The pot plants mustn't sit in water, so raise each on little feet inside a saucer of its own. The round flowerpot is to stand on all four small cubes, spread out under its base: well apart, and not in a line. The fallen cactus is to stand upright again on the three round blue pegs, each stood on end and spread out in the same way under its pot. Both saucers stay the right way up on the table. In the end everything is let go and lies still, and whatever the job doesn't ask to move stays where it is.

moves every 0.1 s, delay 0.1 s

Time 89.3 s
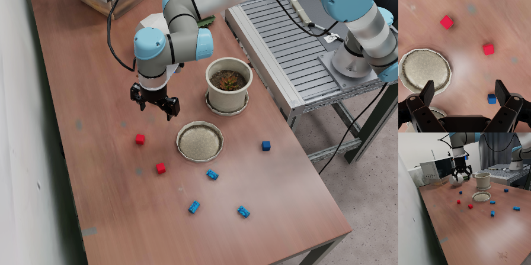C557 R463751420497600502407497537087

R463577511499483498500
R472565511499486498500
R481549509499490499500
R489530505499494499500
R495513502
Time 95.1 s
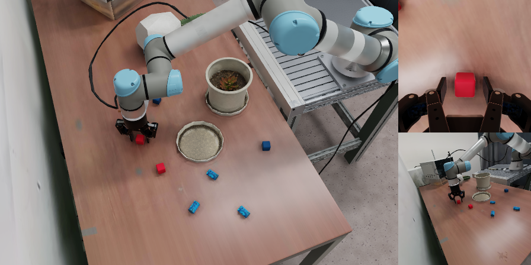C557 R447792425500600500401500513056

R500501500
R500502500
R500502500
R500502500
hold
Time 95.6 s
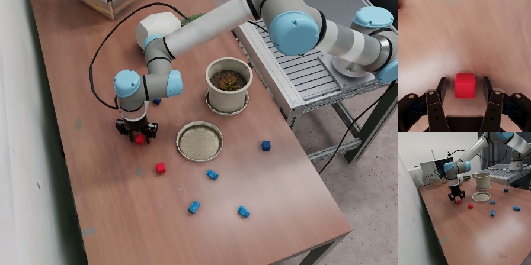C557 R447792425500600500401500513056

hold
R500501500
R500502500
R500502500
R500502500
hold
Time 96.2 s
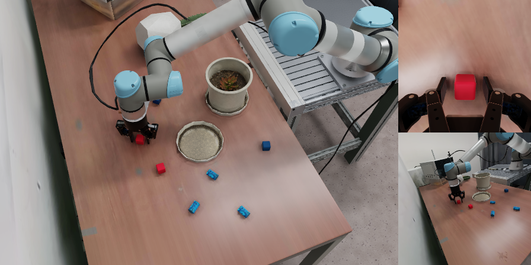C557 R447793425500600500401500513056

R500502500
hold
R500502500
hold
R500502500
R500500500
hold
R500499500
hold
R500496502
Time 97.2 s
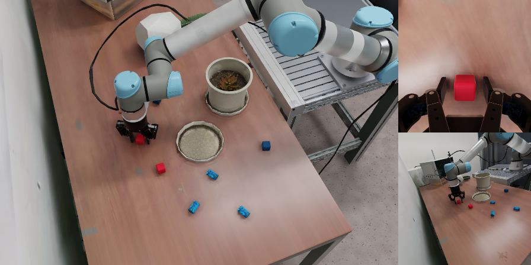C557 R447794425500600500401500513056

R499492503
R500493503500500501460
R499494501500500501460
R499496500500500501460
R498496500500500500460
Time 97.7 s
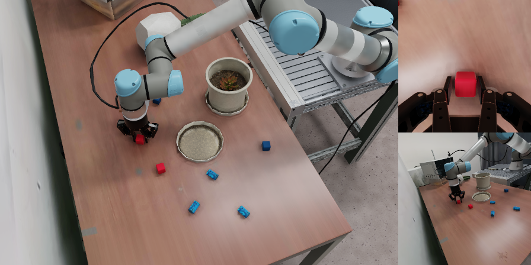C557 R448792425500600500401500513034

R499497500500500500473
R499497500500500500473
R500499500500500500473
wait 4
R500487500
R500474500
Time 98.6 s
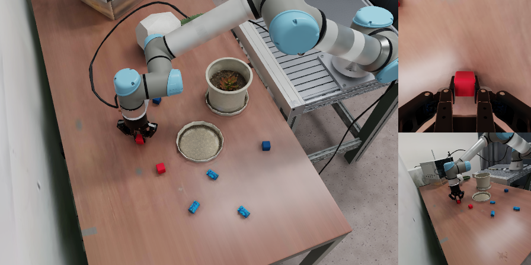C557 R447791425500600500401500513027

R514465502500493500490
R528466505500487501490
R538469507500482501490
R536470506500483501490
R522482503500489500490
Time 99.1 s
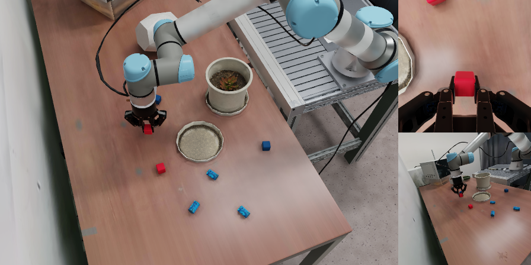C557 R457777427500600500400500498027

R509493501500496500490
hold
hold
hold
hold
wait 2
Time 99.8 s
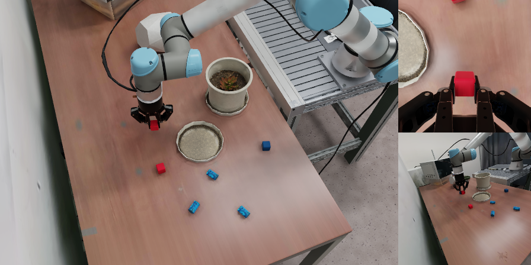C557 R461774428500600500400500491027

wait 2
R504501501500499500490
R515504502500496500490
R532508505500492500490
R546510508500489500490
R557512510500487500490
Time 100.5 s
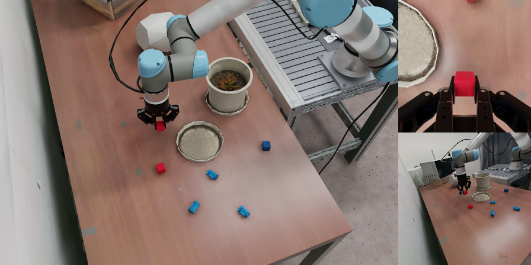C557 R468777429500600500401500485027

R561512511500486500490
R559510510500487500490
R551509509500489500490
R534505506500493500490
R516502503500497500490
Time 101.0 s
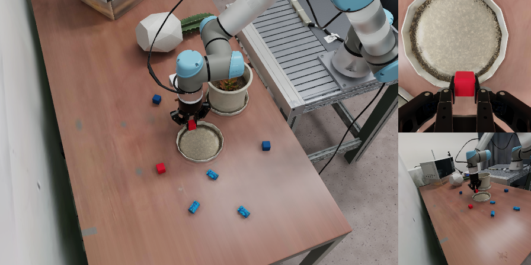C557 R495782434500600500406500465027

R504499501
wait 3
R500504500
R500510500
R500515499
R501516500
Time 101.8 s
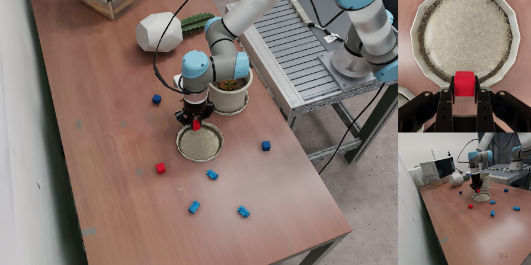C557 R495784434500600500406500465027

R501515500
R500514500
R500511500
R500508500
R500504500500500500514
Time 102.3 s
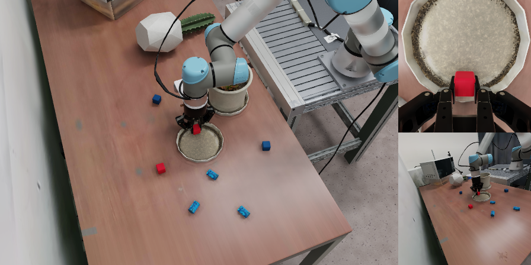C557 R495789434500600500406500465027

R501503500500500500512
R501502500500500500512
R501502500500500500507
hold
hold
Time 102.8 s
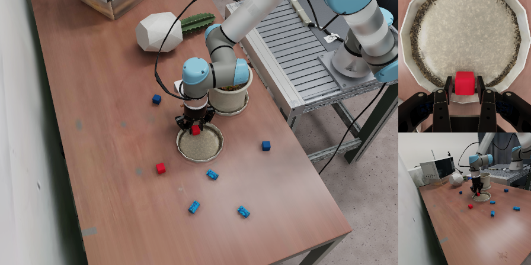C557 R495790434500600500406500465039

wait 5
R500487500
R500474500
R509468498500505500517
R518471495500511500517
R516484496500509500517
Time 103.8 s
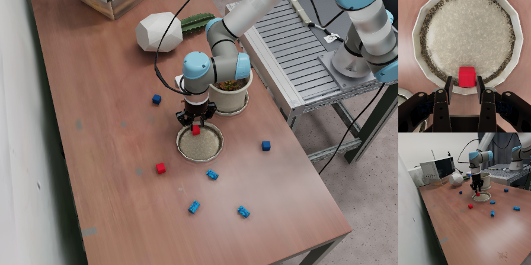C557 R498783433500600500405500468044

R506492498500504500505
hold
hold
R511500494500501501500
R541502481500503501500
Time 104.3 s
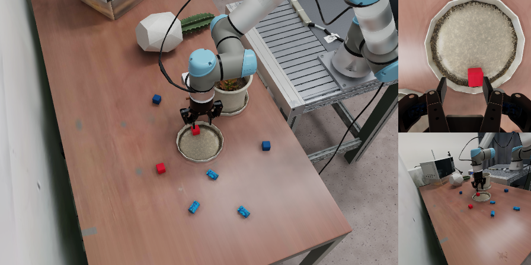C557 R501780433500600500403500474055

R582505467500506500500
R612506463500509500500
R623507469500510500500
R611506481500509501500
R577504492500505500500
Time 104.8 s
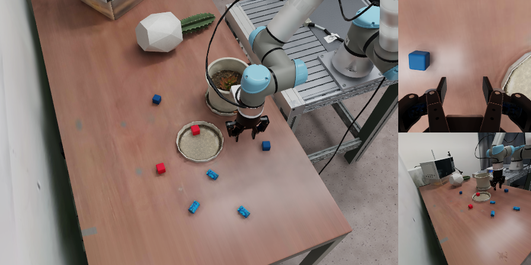C557 R542783420500600500401500485055

R535501498
R508500499
hold
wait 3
R499504499
R499509498
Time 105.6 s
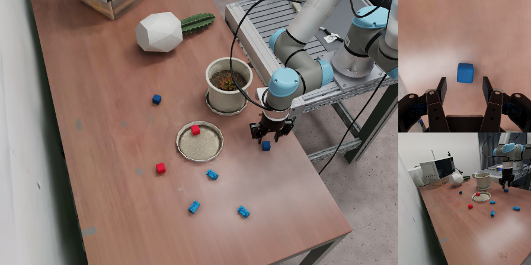C557 R557784419500600500401500488055

R500513498
R500513499
R500512500
R501512501
R501509501
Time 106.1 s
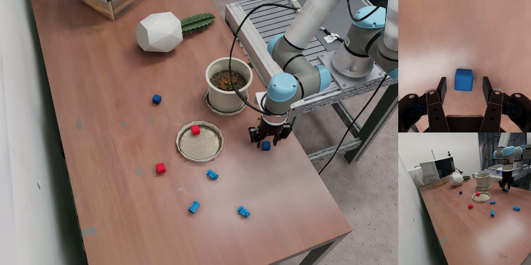C557 R556789418500600500401500488055

R501507501
R501503501500500500460
R501502501500500500460
R501500501500500500460
R500500500500500500460
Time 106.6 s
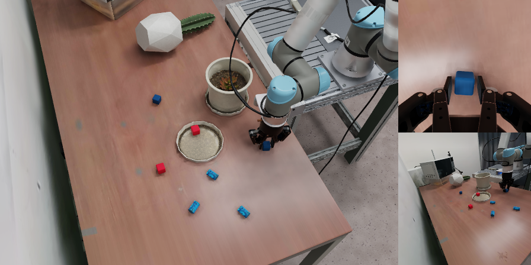C557 R556791418500600500401500488026

R501500500500500500473
R501500500500501500473
R501500500500500500473
hold
hold
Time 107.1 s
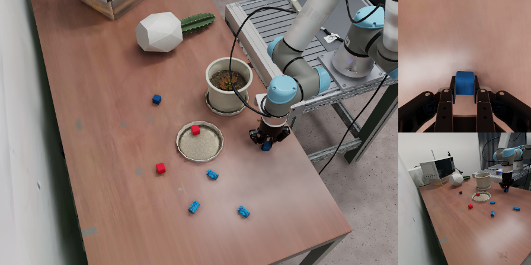C557 R556791418500600500401500488026

hold
hold
R500487500
R500474500
R485466499500493500490
R470468497500486500490
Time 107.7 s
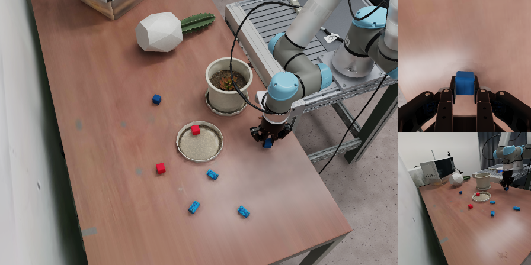C557 R557786418500600500401500487026

R473480498500488500490
R488491499500495501490
hold
hold
hold
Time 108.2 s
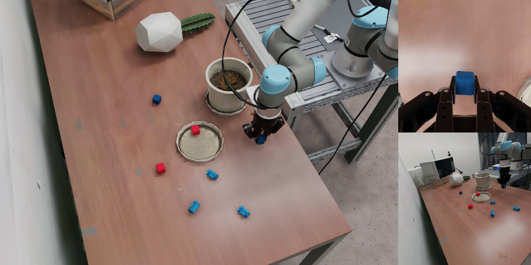C557 R550780418500600500403500476026

hold
R488499498
R461500493500498500490
R427502489500495500490
R403505488500493500490
R399508492500492500490
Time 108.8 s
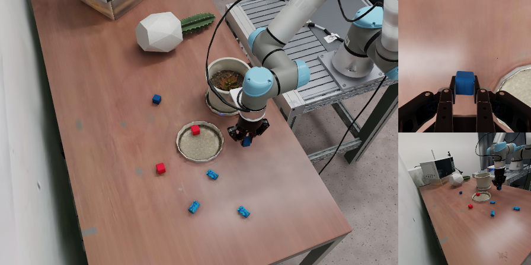C557 R533780415500600500404500472026

R411510496500493499490
R440509500500495499490
R473505500
R494502501
hold
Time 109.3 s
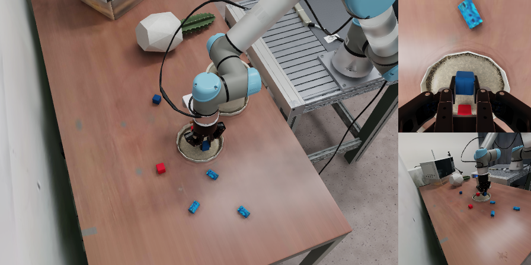C557 R503782413500600500406500465026

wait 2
R500506500
R500511500
R500515500
R501516500
R501515500
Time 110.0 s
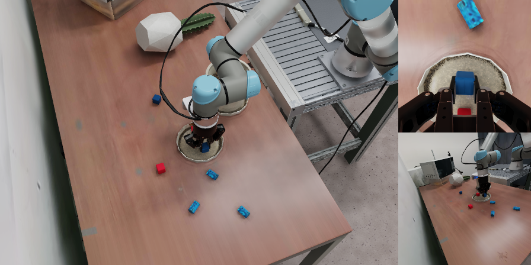C557 R503786413500600500406500465026

R500514500
R500510500
R501508500
R501504500500500500514
R501503500500500500512
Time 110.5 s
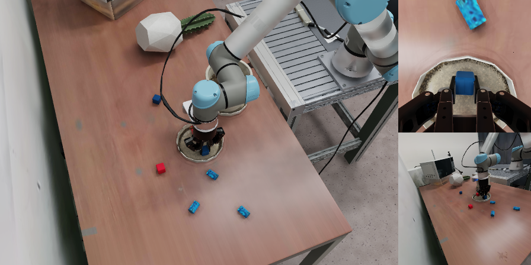C557 R503790413500600500406500465026

R500501500500500500512
R500501500500500500508
hold
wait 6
R500487500
R500474500
